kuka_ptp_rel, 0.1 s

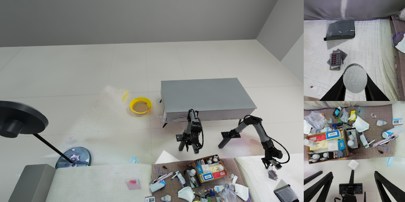R joints -13 77 99 -84 -7 -11, 273 -323 310, 47 0 -88, -2 -100 -1, 93. L joints 22 94 66 -22 9 10, 418 414 136, 65 9 -76, 14 -99 0, 36. Camera 758 -725 1601, -65 4 -76, 6 100 0

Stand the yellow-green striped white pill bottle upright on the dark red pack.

R: GRIP(93.2)
L: PTP_REL {A1 1.19, A2 1.22, A3 0.79, A4 0.22, A5 0.69, A6 0.76}
L: GRIP(30.2)
